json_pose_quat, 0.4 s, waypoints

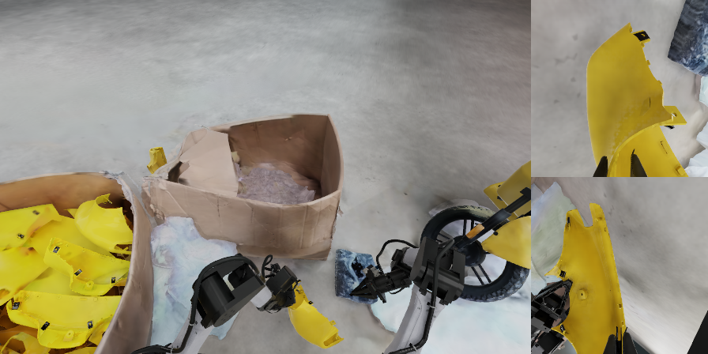R 284 -296 225, -13 77 -63, -53 -59 -61, 3. L 249 -48 208, 20 -42 -88, 17 -87 46, 14. Camera -41 24 1194, 67 4 -74, 6 -100 0
{"right": {"position": [0.284, -0.296, 0.225], "rotation": [0.395, -0.873, 0.224, 0.177], "gripper": 0.003}, "left": {"position": [0.249, -0.048, 0.208], "rotation": [0.228, 0.965, 0.106, 0.079], "gripper": 0.014}}

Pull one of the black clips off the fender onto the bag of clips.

{"right": {"position": [0.382, -0.362, 0.134], "rotation": [0.151, -0.937, 0.293, 0.117], "gripper": 0.000}, "left": {"gripper": 0.000}}
